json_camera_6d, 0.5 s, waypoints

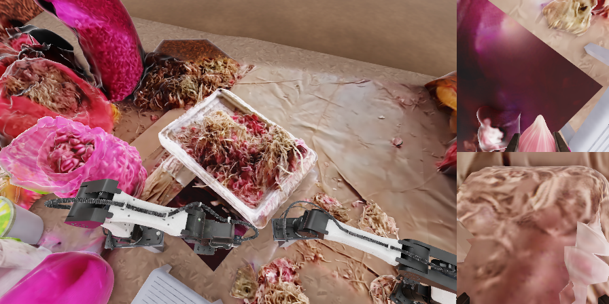R 686 563 945, 3 41 91, -64 71 -30, 80. L -61 317 810, 13 51 85, -10 86 -50, 26. Camera 1244, -1 -50 -86
{"right": {"position": [0.686, 0.563, 0.945], "rotation": [0.767, 0.575, -0.285, -0.641, 0.707, -0.298], "gripper": 0.080}, "left": {"position": [-0.061, 0.317, 0.810], "rotation": [0.986, 0.020, -0.163, -0.100, 0.860, -0.500], "gripper": 0.026}}

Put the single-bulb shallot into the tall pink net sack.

{"right": {"position": [0.699, 0.543, 0.910], "rotation": [0.769, 0.565, -0.300, -0.635, 0.729, -0.255], "gripper": 0.075}, "left": {"position": [-0.061, 0.317, 0.810], "rotation": [0.986, 0.019, -0.165, -0.100, 0.860, -0.500], "gripper": 0.022}}
